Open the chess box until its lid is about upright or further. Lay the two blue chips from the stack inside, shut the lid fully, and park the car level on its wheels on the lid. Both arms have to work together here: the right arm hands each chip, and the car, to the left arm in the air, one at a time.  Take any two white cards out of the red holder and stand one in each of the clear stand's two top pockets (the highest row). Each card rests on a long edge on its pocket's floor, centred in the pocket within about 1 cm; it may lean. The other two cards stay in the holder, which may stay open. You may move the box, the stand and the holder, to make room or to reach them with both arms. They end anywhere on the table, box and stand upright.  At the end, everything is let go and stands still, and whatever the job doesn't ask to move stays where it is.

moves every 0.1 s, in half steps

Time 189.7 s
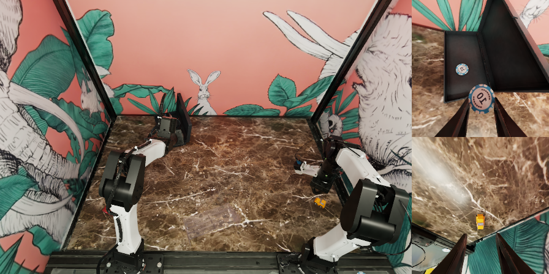C551 R613696344511599497562495578049 L467696411505567574597478513038

R545540466478500483500 L446546513481488538500
R526554474484498491500 L446554513482488536500
R514548476487496495500 L452560519484490528500
R510530483489496499500 L460560514489492519500
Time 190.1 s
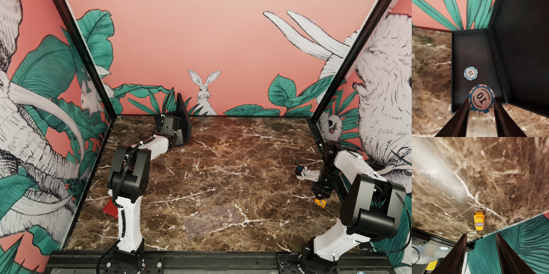C551 R618703342518598491562496578049 L462704417491571570598495518038

R507512488492498498500 L466552508490494513500
R505508487491498500500 L475530504495496509500
R504508481489498499500 L481518510
R504508481488498500500 L484514512
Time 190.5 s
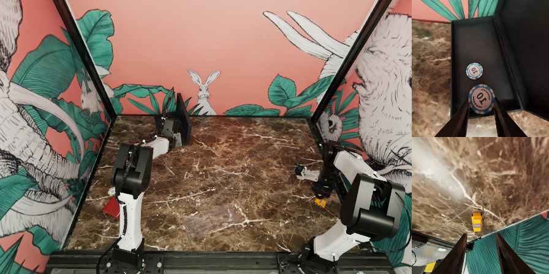C551 R619704342519598492562494578049 L460709417488573567598498519038

R502508480488498500500 L484516512
R502508480488498500500 L483520509
R502508480488498500500 L485514506
R500508479488498500500 L486512504
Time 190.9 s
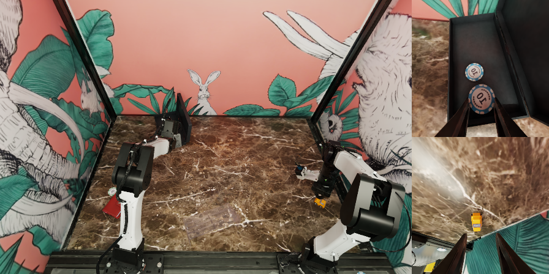C551 R619704343520598492562494578049 L459712418488572568598499519038

R500508479487498502500 L488514505
R501508478487498502500 L487520502
R501508478487498502500 L487520499
R500508479487498502500 L488514498
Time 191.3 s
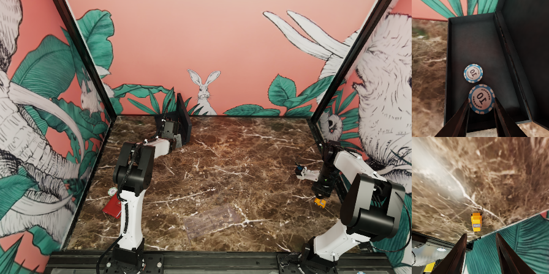C551 R619704343520598492562494578049 L459713419488572569598498519038

R500508479487498502500 L486510497
R500508479487498502500 L486510497
R500506479488498500500 L487510495
R500506479488498500500 L485510494
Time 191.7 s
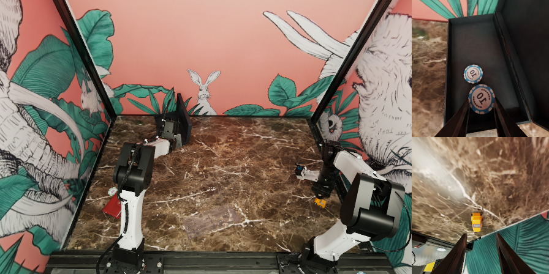C551 R619704342520598492562494578049 L459713419488571569598498519038

R500506479490500501500 L485510494
R500506479490500501500 L487510495
R500506479490500501500 L485510494
R500506479490500501500 L485510494
R499506481490500501500 L485510494
R499506481490498501500 L487510495
R499506481490498501500 L487512495
R498504483492498502500 L487510495
R498504483492500502500 L488510493
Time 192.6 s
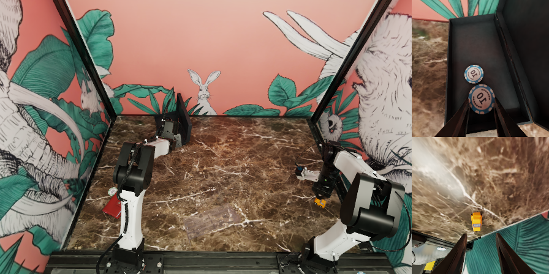C551 R620704342520598491562495579049 L459713419488571569598498519038

R498504483492500502500 L490510494
R496504482492500502500 L490510494
R498504483492500502500 L490510494
R497504485492500502500 L490510494
R497504485492500502500 L490510494
R497504485492500502500 L491510495
R497504485492500502500 L494510494
R497504485492500502500 L497508494
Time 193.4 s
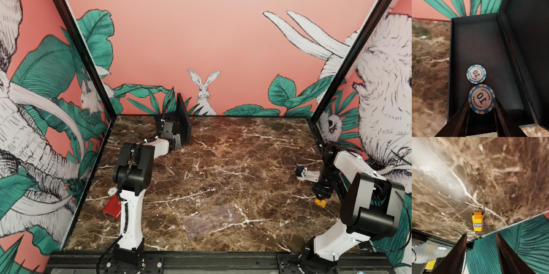C551 R619704341520597489562496579049 L458714419487571569598499520038

R498504487495500502500 L498506495
R499502490 L498506495
R498500495 L498506495
L498506495
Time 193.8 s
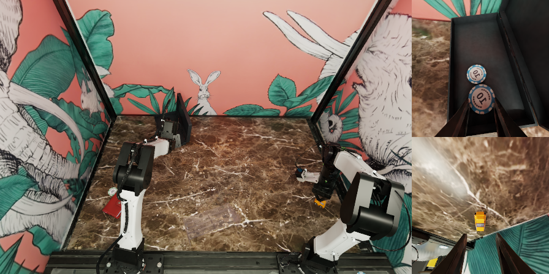C551 R619705340519597488562498578049 L458714419486572569598499520038

L498506495
L498506495
L498506495
L498506495
L498506495
L498506495
L498510495
L500512496
L499510497498500499518
L501506498498500499518
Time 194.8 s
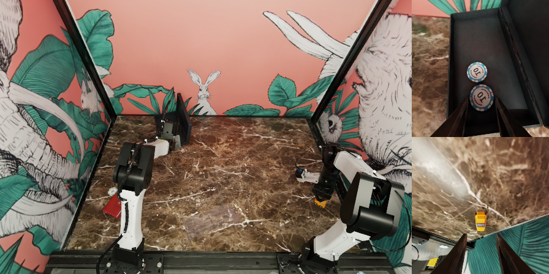C551 R619705340519597487562498578049 L458715419486572568598500520045

L502502501501500498511
hold
hold
hold
R500512500 L508476486
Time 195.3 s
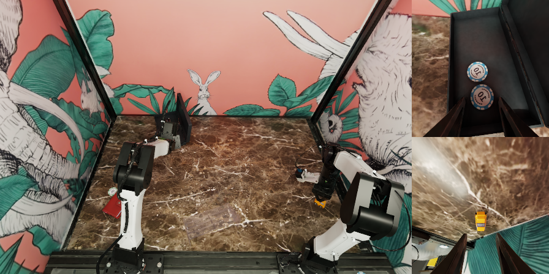C551 R619705340519597487562498579049 L457716419486572568598500520055

R501524498 L511450472
R503534499 L517428457
R505538507 L524408449
R507534511 L544398454515498502495
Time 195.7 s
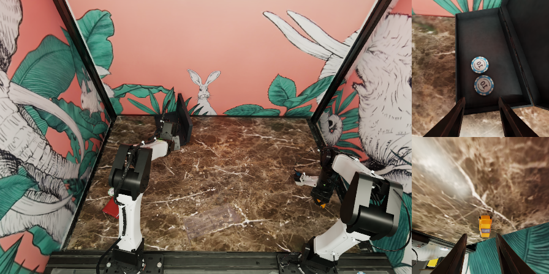C551 R618708338519597486562500579049 L457712414486574566598501520055

R508530514 L562400459529494502495
R509526512 L561416465533492503500
R507526511 L561416477540488502500
R507528508 L558406487547486502500
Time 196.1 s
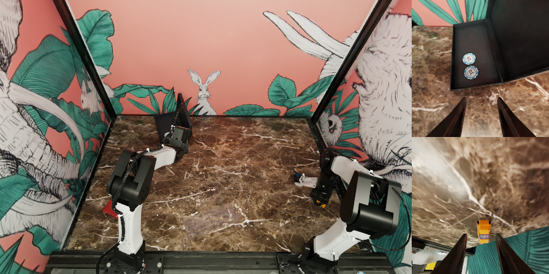C551 R619712338519597487562498579049 L469704405482566573598504520051

R505526507 L552400493548484500500
R506526506 L557398509546486503500
R506524506 L553404523543488506500
R506524506 L548414529537490507500
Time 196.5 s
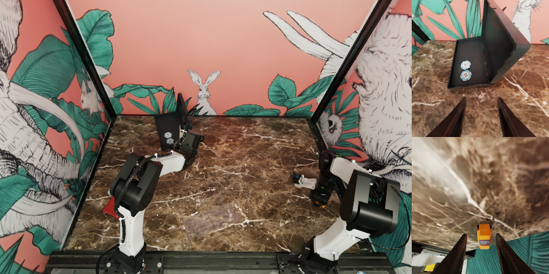C551 R619714338519597487562498579049 L477698403478555581597506523051

R505520507 L534428529530492503500
R505516507 L529448530523494504500
R505514507 L524462527517496507500
R504512505 L529464530515496506500
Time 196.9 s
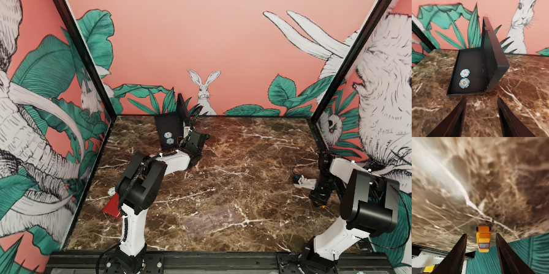C551 R619715338519597488562498579049 L481693407473545585596508526051

R504512505 L531462527513498505500
R504512505 L528462523513500505500
R504512505 L526464519511500504500
R504512505 L526468519511500504500
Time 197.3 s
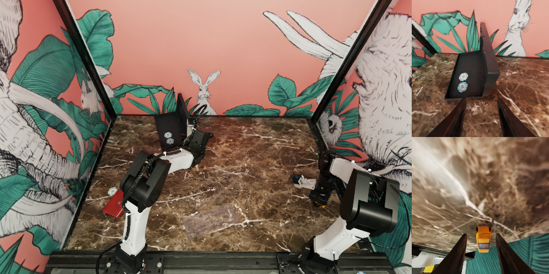C551 R619715338519597488561498579049 L483692409471542586596511527051

R504512505 L528468520511500504500
R504512505 L527468517511500501500
R502508504 L521468512510500499500
R502504504 L517468510510500499500
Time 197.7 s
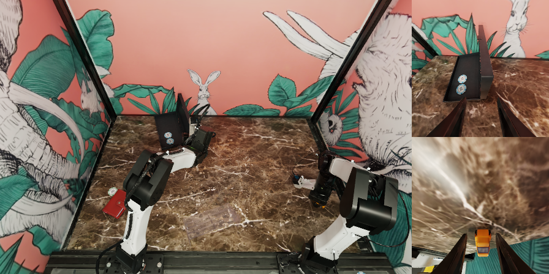C551 R620716339519597487562498579049 L485691410470541586595513527051

L517470507508500498500
L517472507508502498500
L517472507509502496500
L517472507508502498500
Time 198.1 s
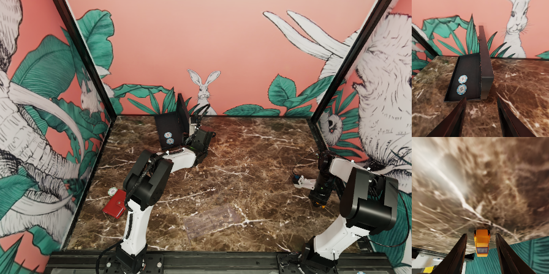C551 R620716339519597488562498579049 L485691411469540586595513528051

L517472507509502496500
L517474507506502497500
L517474507507502495500
L517474507506500497500
L517474507507502495500
L517474507506502497500
L516476504506502497500
L515476506506502497500
L516476504506502497500
L516476504506502497500
L515476506506502497500
L515476506506502497500
L516476504506502497500
R500500500500500500495 L519476515505502498500
R500500500500500500495 L520478525506504501500
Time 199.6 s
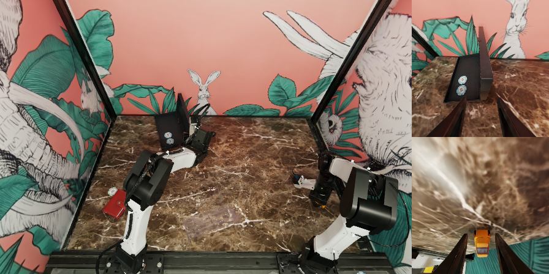C551 R620716339519597488562498579046 L485691411470540587595513527051

R500500500500500500492 L516478537505504503500
R500500500500500500492 L509480542
R500500500500500500492 L505478544
R500500500500500500492 L499478543
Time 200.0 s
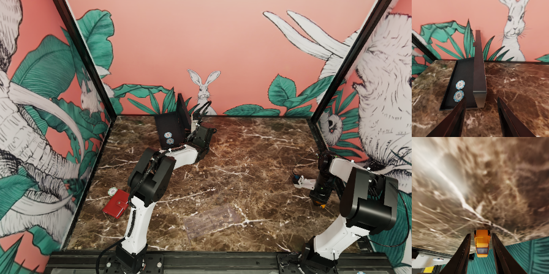C551 R620716339519597488562498579035 L486690417469538587595515527051

R500500500500500500492 L500480537
R500500500500500500492 L505484524
R500500500500500500492 L509486521
R500500500500500500492 L509486521502506497500
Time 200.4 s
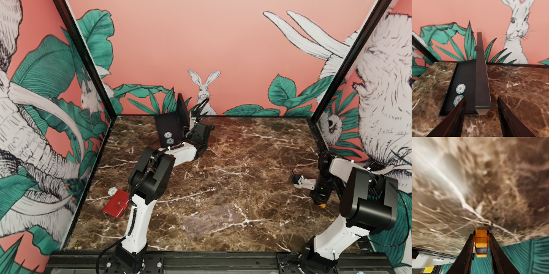C551 R620716339519597488562498579026 L484690419469538587595515528051

R500500500500500500492 L509486526502504497500
R500500500500500500495 L506486526
R500500500500500500495 L506484526
R500500500500500500506 L508484518
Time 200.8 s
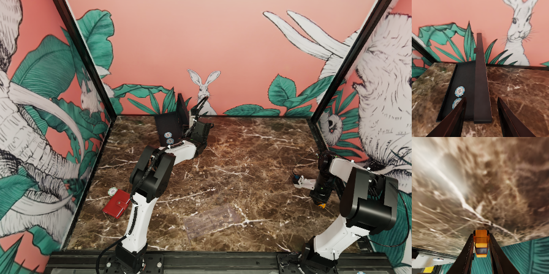C551 R620716339519597488562498579026 L483690422468538587595515528051

L508484514502504497500
L510486510502506497500
L513486510502506497500
L513484510
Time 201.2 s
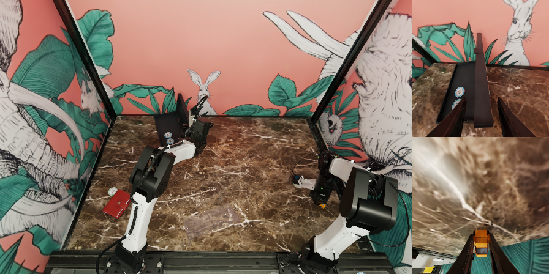C551 R620716339519597488562498579026 L483690423469538587595515527051

L511484509
L511484509
L511484509
L511484509
L511484509
L509486508
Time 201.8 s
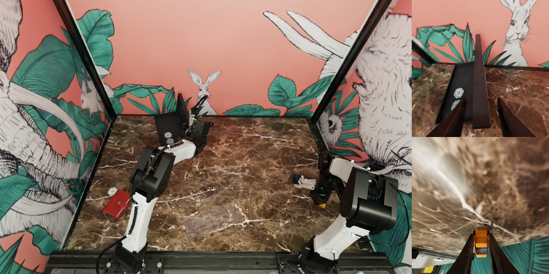C551 R620716339519597488562498579026 L484689423470538588595515526051

L506490506
L503496502
hold
hold
R500476500 L483494497503494486495
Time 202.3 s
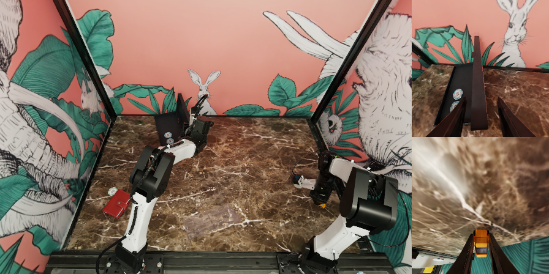C551 R620716339519597487562498579026 L485688424471538588596513526050

R500454500 L465492492509488473495
R495432502 L451492486512482459494
R489420503 L445488480516478452500
R470426504500516500500 L450468483522478446500
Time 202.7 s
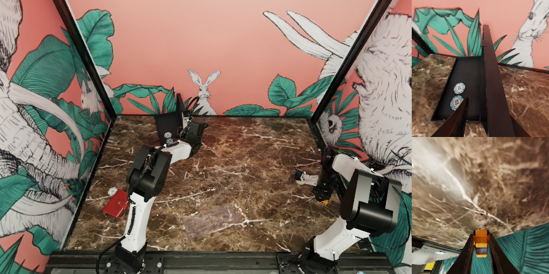C551 R620709341519597488562497578026 L477694422470542585594501533044

R456438505496534500500 L453456485528476442500
R436456508494548499500 L455458486529476441500
R426470509493556501500 L455466486529476441500
R421480506490562501500 L458472485529476441500
